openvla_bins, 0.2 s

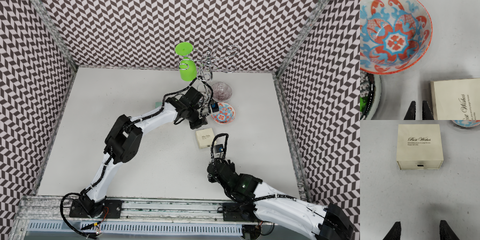R 151 183 928, -16 -25 96, 98 -18 11, 42. L 117 11 1023, 61 30 73, 16 86 -48, 9. Camera 962, 2 -48 -88

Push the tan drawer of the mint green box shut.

128 128 128 128 128 128 114 128 129 129 128 128 128 24
